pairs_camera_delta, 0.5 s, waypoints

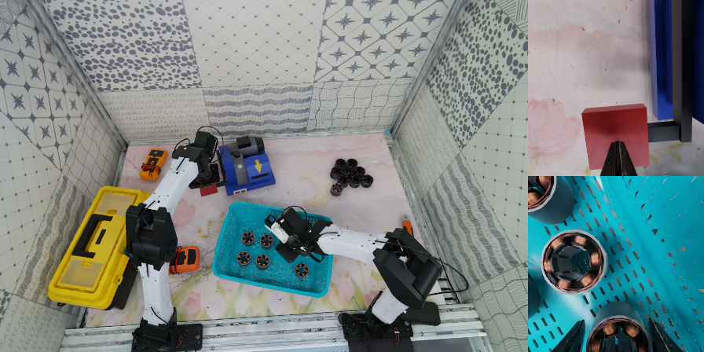R 72 232 1002, -27 31 91, 63 -66 41, 55. L -201 22 1046, -5 29 95, 98 -16 10, 2. Camera 995, -1 -56 -83

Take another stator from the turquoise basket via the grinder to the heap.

R: position x=+1 y=-1 z=+0 rotation rx=+0.1 ry=+0.2 rz=+0.1 grip=-23 | L: position x=+0 y=+0 z=+0 rotation rx=+0.0 ry=-0.1 rz=-0.1 grip=-1
